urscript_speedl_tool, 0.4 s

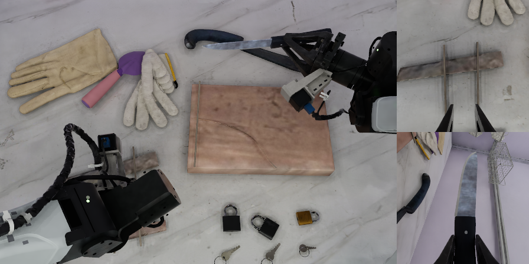R 184 568 472, -84 3 54, -12 -99 -13, 26. L -129 658 206, -10 82 56, 99 2 16, 25. Camera 723, 2 90 44, 100 -2 0

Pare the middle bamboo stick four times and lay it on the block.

speedl(in_tool([0.000, 0.000, 0.000, 0.00, 0.00, 0.00]), a=5) # right
rq_move(255) # right
speedl(in_tool([-0.033, -0.037, 0.003, 0.02, -0.01, -0.05]), a=5) # left
rq_move(189) # left
